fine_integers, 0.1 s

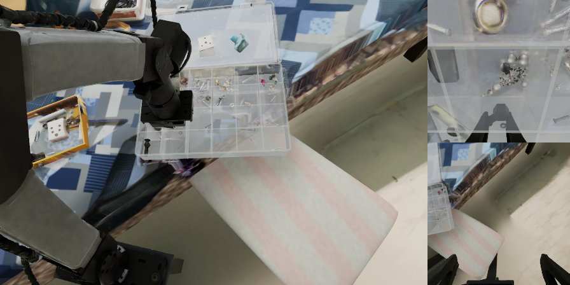R 278 -273 325, 47 0 -88, -1 -100 -1, 93. L 306 190 18, 6 2 -100, 20 -98 0, 22. Camera 54 -6 559, 37 17 -91, 20 -97 -10
27823,-27304,32525,-30416,131,-7617,9298,30624,18979,1755,-31127,-3223,-934,2172

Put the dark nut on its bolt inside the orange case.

27818,-27290,32524,-30415,125,-7613,9320,30688,18905,2793,-31158,-3235,-1017,1764
